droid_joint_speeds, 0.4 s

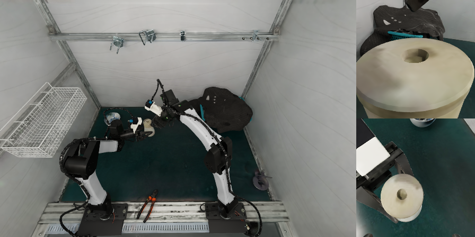R joints 36 118 124 -55 -21 -24, 397 65 256, 28 64 -72, 92 -38 1, 67. L joints -6 105 48 45 62 10, 405 112 168, 37 -92 -10, -93 -37 2, 56. Camera -129 -54 883, 65 -1 -76, -1 -100 0

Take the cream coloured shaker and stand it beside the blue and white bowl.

[-0.29, -0.28, -0.34, -0.07, -0.18, -0.26, 0.27, 0.06, 0.14, -0.03, 0.26, -0.26, -0.10, 0.82]
